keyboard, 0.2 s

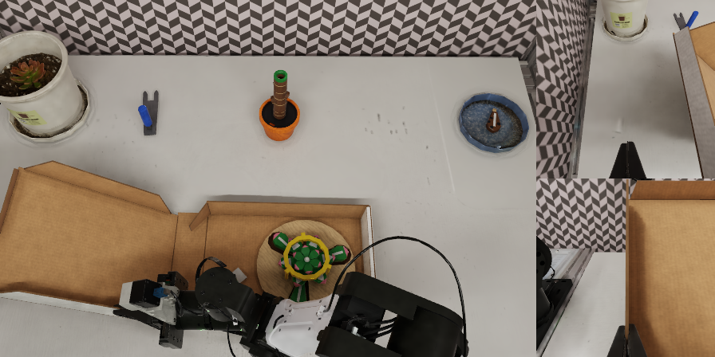R -221 753 166, -99 15 3, 3 0 100, 2. L -466 637 207, 3 67 74, 100 0 -4, 0. Camera 851, 0 89 46, 100 0 0

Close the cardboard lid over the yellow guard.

R> x2 L> d19 s1
